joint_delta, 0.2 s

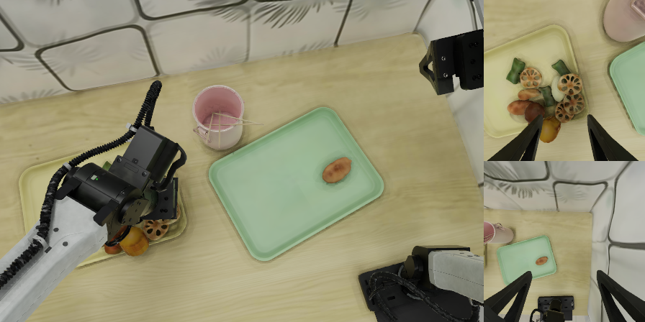R joints -14 78 99 -83 -5 -12, 282 -371 305, 48 -2 -88, -1 -100 2, 94. L joints -43 93 67 -53 -8 -27, 254 113 93, 24 -3 -97, -26 -96 -4, 62. Camera 57 -3 797, 30 -8 -95, -25 -97 0

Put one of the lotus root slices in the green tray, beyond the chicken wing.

L503500503515507502501
